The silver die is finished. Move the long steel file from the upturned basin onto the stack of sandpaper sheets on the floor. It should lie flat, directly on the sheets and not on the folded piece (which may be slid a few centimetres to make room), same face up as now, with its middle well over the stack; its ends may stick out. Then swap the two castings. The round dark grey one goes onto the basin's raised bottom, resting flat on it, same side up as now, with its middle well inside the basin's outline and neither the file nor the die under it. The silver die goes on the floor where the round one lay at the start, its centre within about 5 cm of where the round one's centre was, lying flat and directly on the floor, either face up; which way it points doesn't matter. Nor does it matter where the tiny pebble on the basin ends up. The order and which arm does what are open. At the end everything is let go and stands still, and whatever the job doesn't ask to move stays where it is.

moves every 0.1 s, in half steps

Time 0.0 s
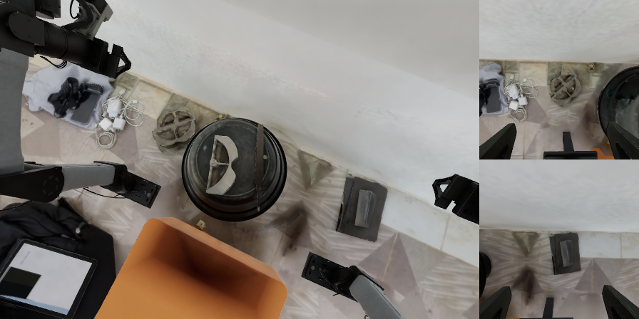C578 R616629257519588543592499461092 L424631337518590539593498462092

L517504487497498499500
L532510473494498500500
L549512455491494499500
L556512444491490499500
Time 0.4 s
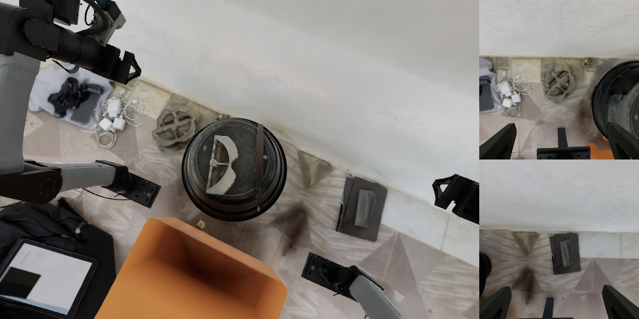C578 R616629257519588543592499461092 L431634332518592533592496460092

L551506444493486498500
L551504444493484498500
L549508445493482498500
L548510447493482498500
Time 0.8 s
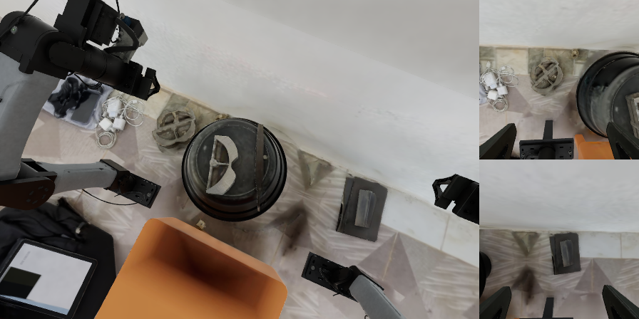C578 R616629257519588543592499461092 L442637323518594528592494462092

L548508445493480498500
L549508445493480498500
L549508449493480498500
L550512451491480499500
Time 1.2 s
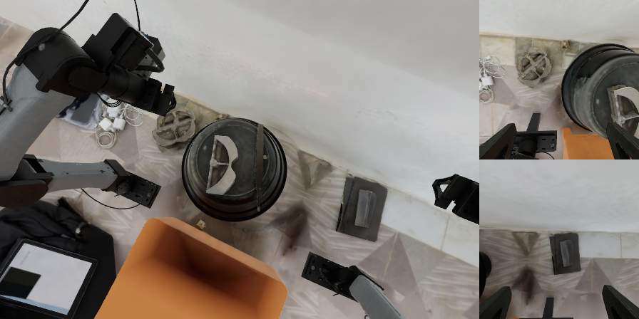C578 R616629257519588543592499461092 L452638313517596523594491466092

L552516452491480499500
L553518454489482500500
L555518453489482500500
L557518452489482500500
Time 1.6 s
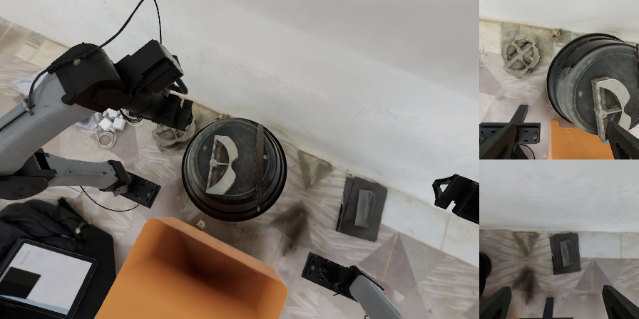C578 R616629257519588543592499461092 L461642304516597517595490470092

L557514452491482499500
L559510454493482498500
L564506454492482497500
L565502458493484494500
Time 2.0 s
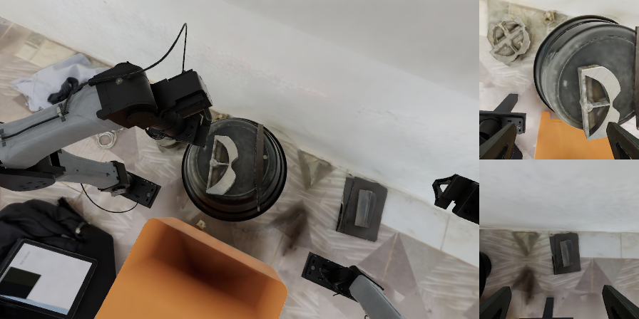C578 R616629257519588543592499461092 L470647295511599511597492476092

L569502456493484492500
L572504453492486490500
L572506453491486488500
L563512457489488489500
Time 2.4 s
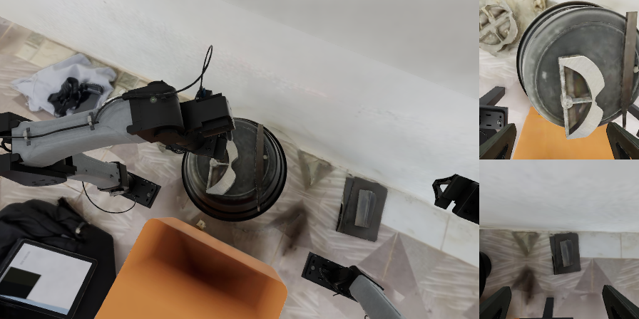C578 R616629257519588543592499461092 L480651287511599508598490481092

L551514465490488491500
L542514471491490493500
L532510477493492494500
L524512480494496496500
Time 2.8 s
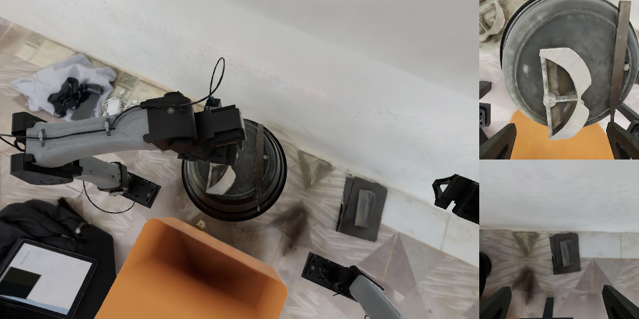C578 R616629257519588543592499461092 L486654284514599505598487486092

L520514484494496496500
L515518483493498498500
L511520485494498500500
L511520485
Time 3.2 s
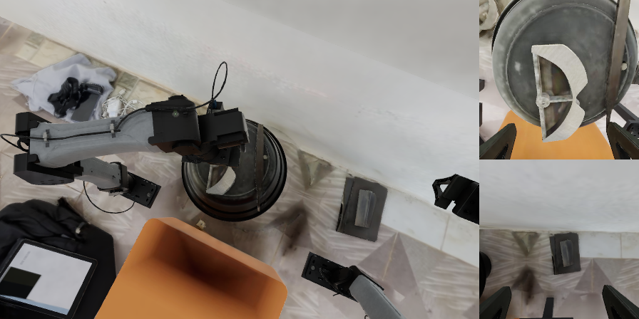C578 R616629257519588543592499461092 L488656283515599503598485488092

L511520485
L511520485496500500500
L508514488
L506508489
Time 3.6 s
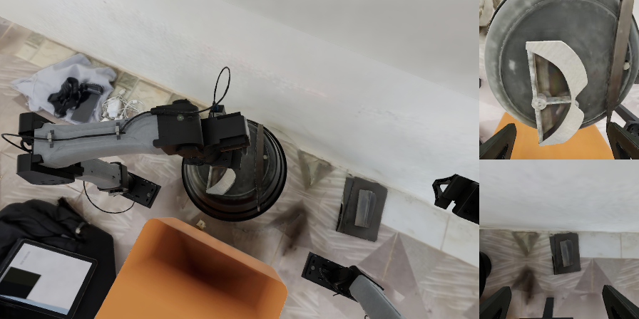C578 R616629257519588543592499461092 L488658282515599502598485489092

L505506492
L505506492
L505504492
L505504492
L505504492
L505504492
L505504492
L506504493
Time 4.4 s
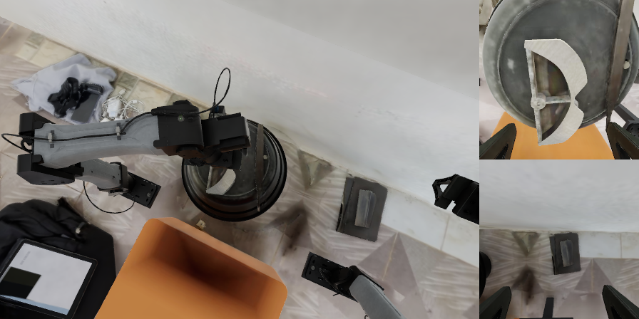C578 R616629257519588543592499461092 L489658281516599502598485489092

L504504494
L503502497
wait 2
L501520497497500514500
L500540496496500527500
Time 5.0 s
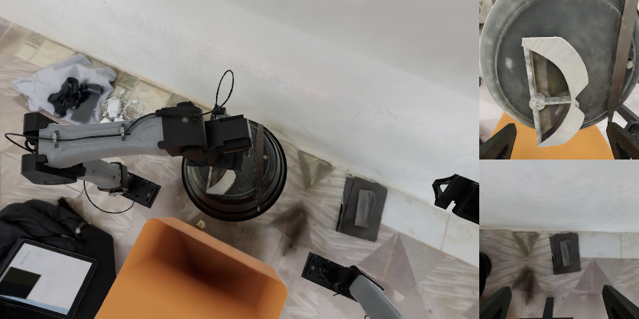C578 R616629257519588543592499461092 L488661281511599501599490489092

L502554495494500530500
L509544496496500519500
L508518499498500507500
L506514500
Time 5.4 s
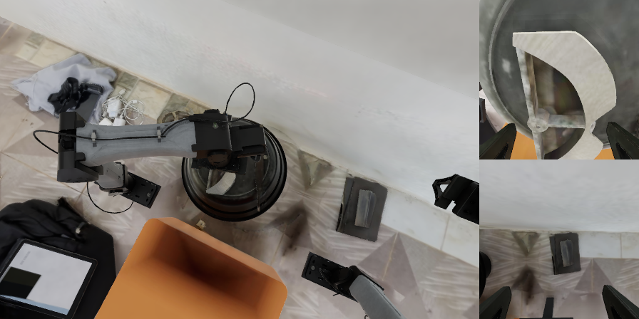C578 R616629257519588543592499461092 L488669280497600498599502489092

L504518499
L500526500
L495520498
L496516500
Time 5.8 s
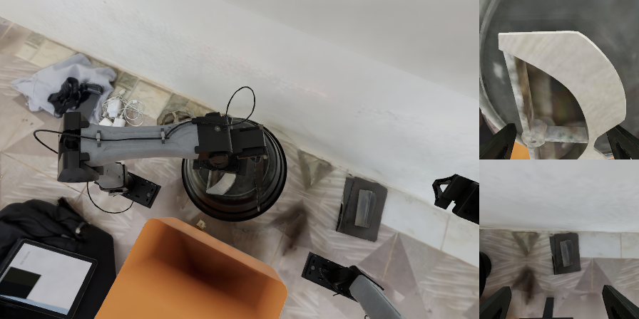C578 R616629257519588543592499461092 L488673280497600498599502489092

L497514499
L497514499
L496514500501500502500
L497510499
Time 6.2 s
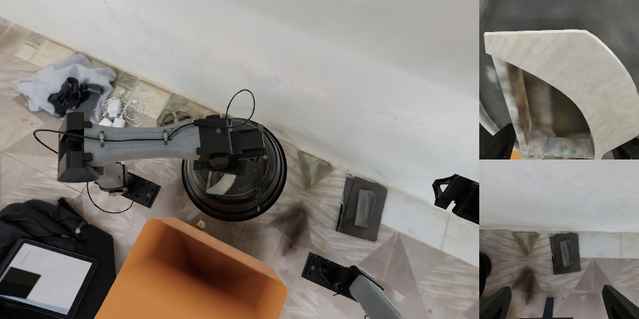C578 R616629257519588543592499461092 L488676280497600498599503489092

L500502500500500500482
L506496500501500497482
L504496500501500497460
L503496501499500498460
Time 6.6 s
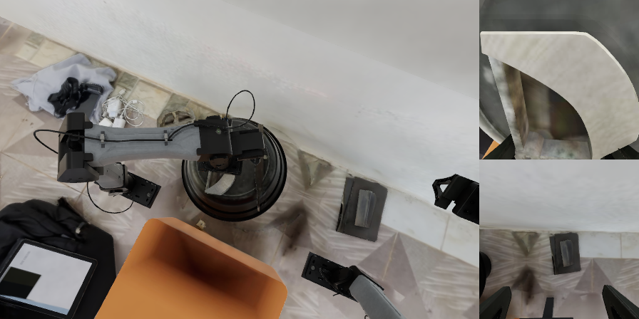C578 R616629257519588543592499461092 L488676280497600499599502489069

L502496499500500500460
L502496499500500500460
L503496501499500498460
L502496499
L502496499
L502496499
L500496500
L503496501
L501496502
L501496502
L501496502
L501496502
L501496502
L501496502
L501496502
L501496502
L501474502
L501452502
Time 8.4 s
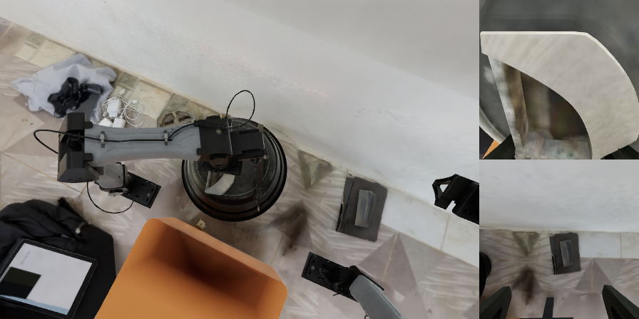C578 R616629257519588543592499461092 L487676280496600498599504489069

L500418504
L506392510503500490490
L485410523504504488490
L459436533502506489490
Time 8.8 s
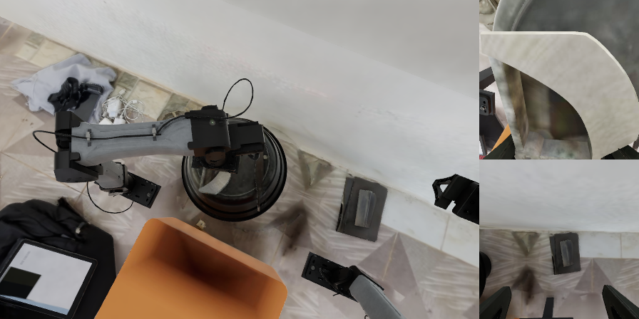C578 R616629257519588543592499461092 L486666280494600497599506489069

L438452539503508490490
L421458539503510490490
L416466537503512492490
L417474536502514495490
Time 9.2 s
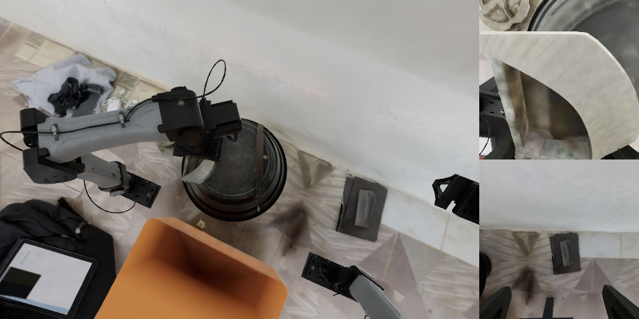C578 R616629257519588543592499461092 L473661287496600497599503488069

L417478536502514495490
L417480534502516495490
L417480534502516495490
L416480532504516494490
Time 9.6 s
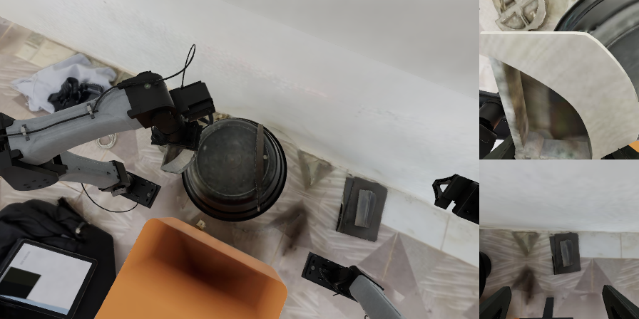C578 R616629257519588543592499461092 L460660293497600497599503485069

L416484532504516494490
L417486530503518497490
L417490530503518497490
L418494532503520497490
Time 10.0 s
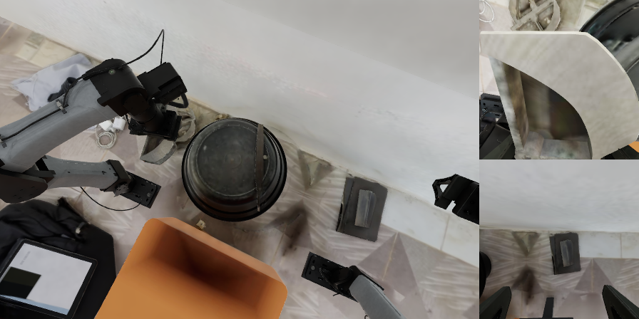C578 R616629257519588543592499461092 L447660299498600497599501483069

L419494529504520499490
L418498527504522499490
L418502525504522499490
L419504525504522499490
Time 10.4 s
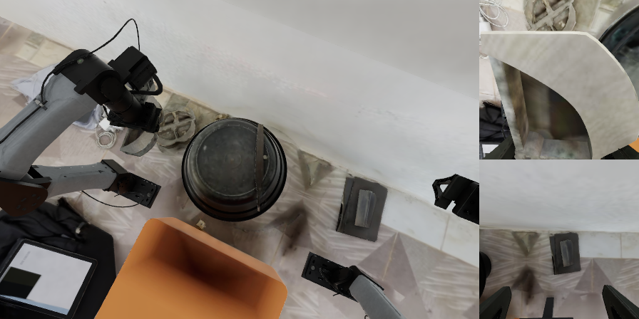C578 R616629257519588543592499461092 L433661305499600496598500481069

L419506525504524499490
L419512525504524499490
L424514525506526498490
L426518524506526500490
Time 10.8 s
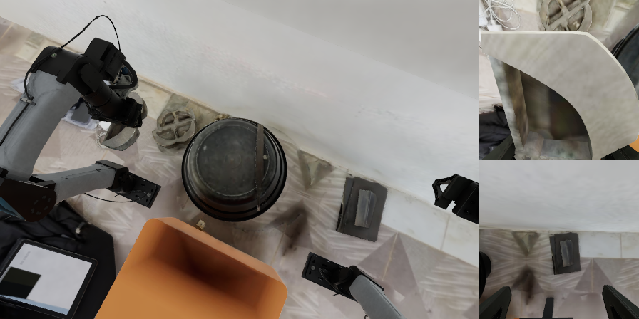C578 R616629257519588543592499461092 L420664309500600495597499478069

L425522522506528500490
L426526520504526500490
L429532517504526500490
L431538516505526502490
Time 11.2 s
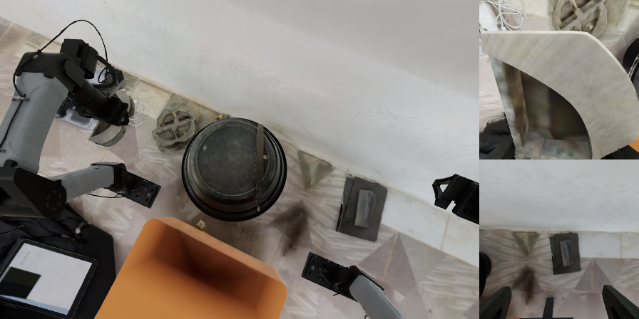C578 R616629257519588543592499461092 L408670313501600497596499473069

L433542515501526504490
L435550510499526503490
L438558507499524503490
L443560503499524503490
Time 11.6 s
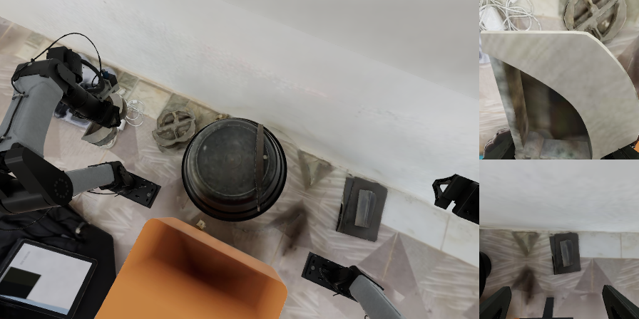C578 R616629257519588543592499461092 L398680315501600498594499466069

L450562498499524503490
L454566496499522503490
L457568493497520503490
L464570490496520501490
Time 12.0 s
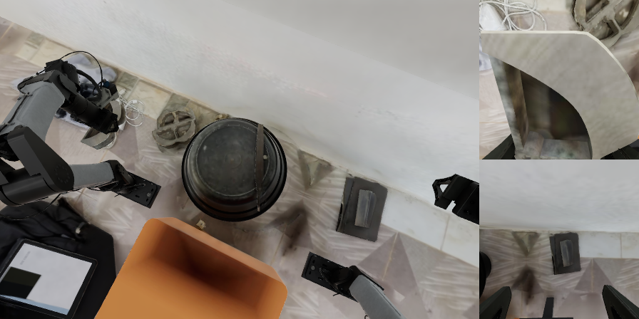C578 R616629257519588543592499461092 L391692315501600499592499460069

L468574489497518503490
L471572485497518503490
L476574481496516501490
L478576481496514501490
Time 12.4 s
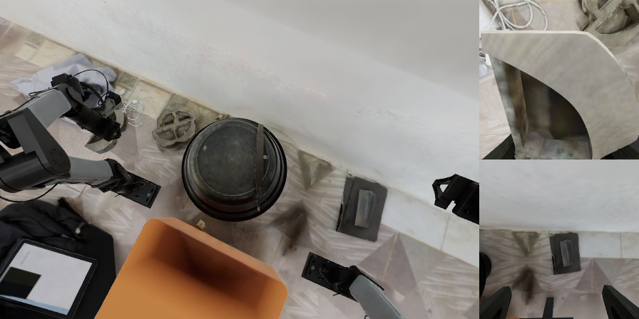C578 R616629257519588543592499461092 L387705314501600499589499455069

L481576479496514501490
L487576477496514501490
L491578476496514501490
L491578478496512501490
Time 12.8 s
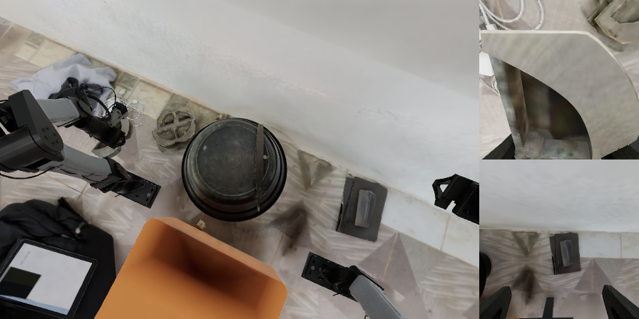C578 R616629257519588543592499461092 L385719312500600500587500450069

L494578479496510500490
L495580481496506500490
L496578484496506500490
L498576484494504500490
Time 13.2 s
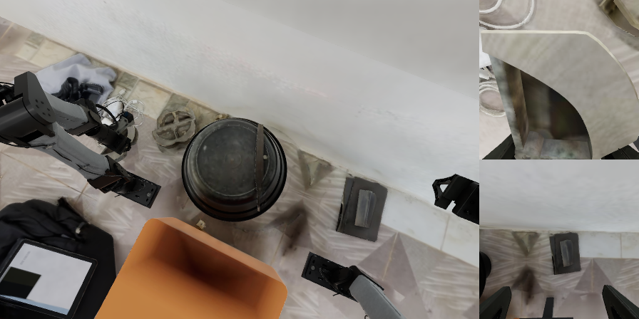C578 R616629257519588543592499461092 L384733311500600500586500448069

L501568485494504500490
L499558487
L499548487
L497536493
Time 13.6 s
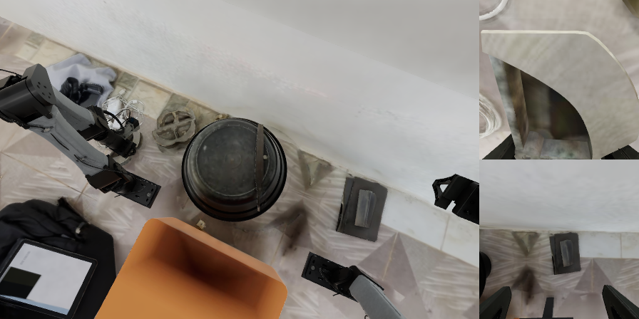C578 R616629257519588543592499461092 L385743309501600498585498448069

L494528496
L492524501
L491522504
L490520506
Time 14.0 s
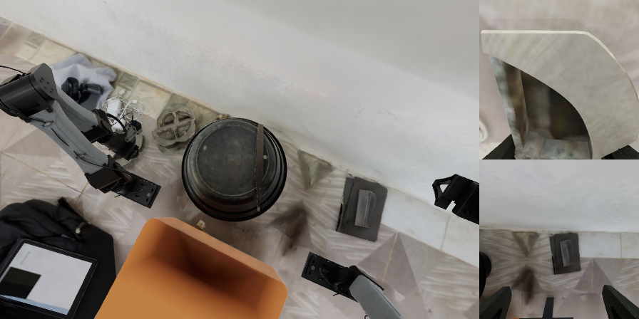C578 R616629257519588543592499461092 L386747308502600497585497448069

L488518507
L488518509
L488518507
L490512506
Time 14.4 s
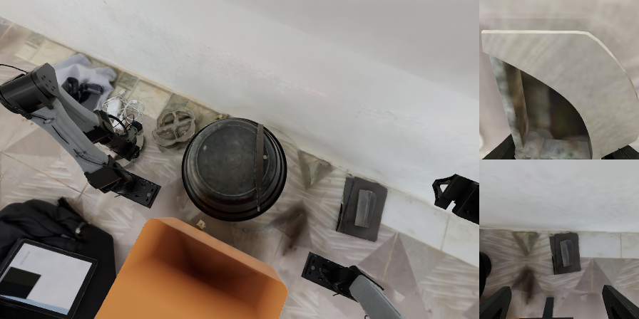C578 R616629257519588543592499461092 L385749308501600497585498448069

L491508505
L491508505
L491508505501502502524
L491508505501502502524
